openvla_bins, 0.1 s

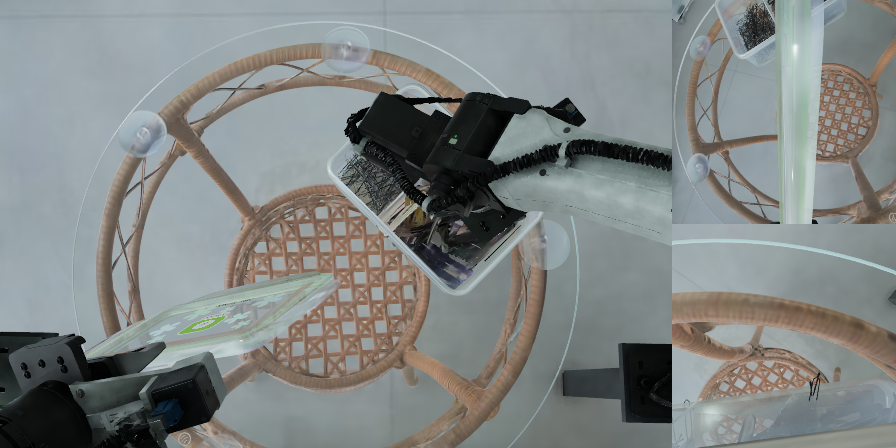R 154 -39 839, 24 0 97, 59 80 -14, 17. L -136 102 596, 47 -30 83, 33 93 15, 11. Camera 854, -1 -20 -98

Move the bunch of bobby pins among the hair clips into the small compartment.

128 128 128 129 128 128 30 128 128 128 128 128 128 0
